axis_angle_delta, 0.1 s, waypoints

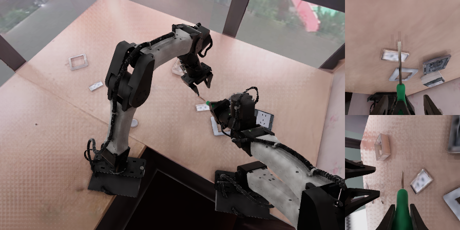R 262 -95 92, 69 44 -58, -32 -53 -78, 21. L 323 -48 109, -18 -43 -89, 66 -72 22, 49. Camera -114 6 733, 44 7 -90, 15 -99 0

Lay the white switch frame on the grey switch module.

right position: 0.6 -1.3 6.3; rotation: -0.65 0.74 0.16 10.0; gripper: 0.0
left position: 0.5 2.4 3.1; rotation: 0.92 -0.37 -0.12 5.5; gripper: 5.0
